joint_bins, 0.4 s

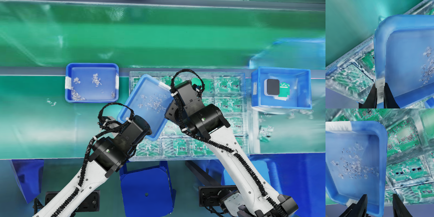R joints 30 108 94 -63 -10 61, 340 -84 144, 10 25 -96, -49 -83 -27, 37. L joints -43 99 74 -47 -2 -103, 281 53 111, 24 -18 -95, 83 -48 30, 10. Camera 295 -2 816, 10 -7 -99, -1 -100 7

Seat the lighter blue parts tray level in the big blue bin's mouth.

128 129 116 142 126 128 97 128 128 128 128 128 128 0
